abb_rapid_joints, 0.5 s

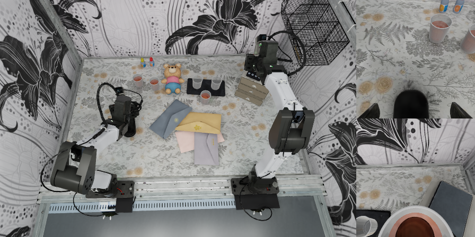R joints -3 102 87 -21 1 1, 519 -332 236, 80 -5 -59, -6 -100 1, 50. L joints -16 80 35 5 -18 -16, 368 259 112, 80 12 -59, 14 -99 0, 76. Camera -166 21 995, 46 -1 -89, -3 -100 0
T_ROB_R: MoveAbsJ [-2.7,102.1,86.7,-21.4,0.9,0.7], vmax, fine, tool0;
T_ROB_R: g_MoveTo 49.6;
T_ROB_L: MoveAbsJ [-15.5,79.9,34.6,5.4,-17.9,-16.4], vmax, fine, tool0;
T_ROB_L: g_MoveTo 75.5;

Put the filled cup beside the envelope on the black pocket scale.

T_ROB_R: MoveAbsJ [-9.6,112.7,94.2,-18.1,0.2,0.0], vmax, fine, tool0;
T_ROB_R: g_MoveTo 47.3;
T_ROB_L: g_MoveTo 75.8;
